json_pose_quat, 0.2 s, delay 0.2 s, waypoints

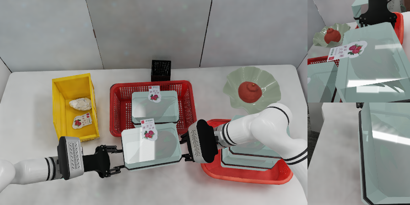R 305 -81 155, 14 50 -86, 96 14 24, 33. L 276 108 152, 31 -75 -58, -95 -19 -26, 34. Camera -3 3 967, 50 0 -87, 0 -100 -1
{"right": {"position": [0.305, -0.081, 0.155], "rotation": [0.105, -0.607, -0.748, -0.246], "gripper": 0.033}, "left": {"position": [0.276, 0.108, 0.152], "rotation": [0.189, 0.648, -0.609, 0.416], "gripper": 0.034}}

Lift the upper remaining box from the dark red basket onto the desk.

{"right": {"position": [0.267, -0.060, 0.074], "rotation": [0.116, -0.604, -0.747, -0.253]}, "left": {"position": [0.230, 0.111, 0.071], "rotation": [0.205, 0.654, -0.592, 0.424]}}
